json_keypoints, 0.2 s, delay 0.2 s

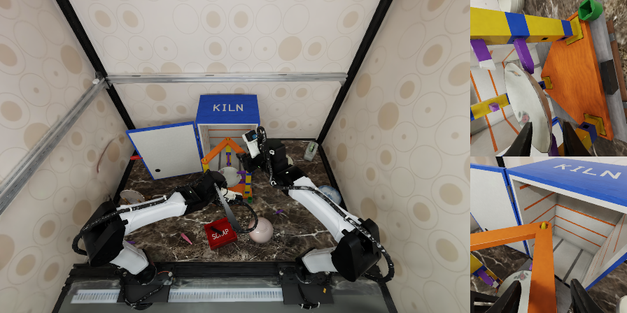R 374 -74 312, 74 56 -36, 60 -80 0, 50. L 312 15 160, 68 -33 -65, -59 28 -76, 32. Camera -145 -36 907, 64 0 -77, -1 -100 0
{"right": {"points": [284.5, -141.6, 355.0, 352.8, -46.4, 311.7, 394.8, -102.0, 311.7]}, "left": {"points": [230.5, 54.5, 238.6, 297.1, 21.9, 140.7, 327.7, 7.5, 180.1]}}

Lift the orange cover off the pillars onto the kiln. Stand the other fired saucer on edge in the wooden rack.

{"right": {"points": [282.0, -140.0, 348.3, 349.8, -45.1, 303.4, 392.2, -101.3, 303.7]}, "left": {"points": [230.4, 54.4, 238.5, 296.8, 22.1, 140.3, 328.0, 7.3, 180.5]}}
